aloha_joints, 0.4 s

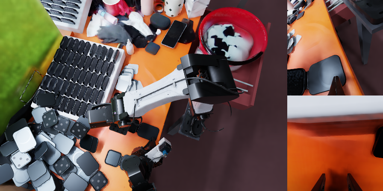R joints 30 98 56 -42 3 29, 267 -74 31, 12 0 -99, 2 -100 0, 37. L joints -46 94 10 43 34 55, 131 -49 16, 4 -84 -54, -88 23 -41, 0. Camera 146 7 770, 11 -28 -96, -93 -36 0
[-0.794, 1.636, 0.171, 0.750, 0.600, 0.959, 0.00, 0.530, 1.713, 0.979, -0.735, 0.060, 0.503, 0.39]

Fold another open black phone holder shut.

[-0.798, 1.644, 0.164, 0.711, 0.588, 0.953, 0.00, 0.531, 1.709, 0.990, -0.743, 0.064, 0.509, 0.38]
